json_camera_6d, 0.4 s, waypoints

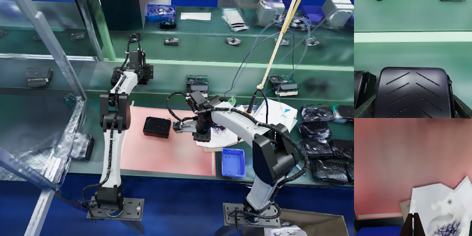R 88 79 910, -11 47 87, 7 -87 48, 3. L -186 -252 1154, 2 -27 96, 100 6 -1, 88. Camera 891, 1 -56 -83
{"right": {"position": [0.088, 0.079, 0.910], "rotation": [-0.991, -0.119, -0.064, 0.073, -0.873, 0.483], "gripper": 0.003}, "left": {"position": [-0.186, -0.252, 1.154], "rotation": [0.054, -0.960, -0.273, 0.998, 0.058, -0.007], "gripper": 0.088}}

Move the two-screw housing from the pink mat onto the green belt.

{"right": {"position": [0.028, 0.060, 0.910], "rotation": [-0.991, -0.130, -0.039, 0.095, -0.867, 0.488], "gripper": 0.000}, "left": {"position": [-0.186, -0.252, 1.154], "rotation": [0.054, -0.960, -0.274, 0.998, 0.058, -0.005], "gripper": 0.082}}
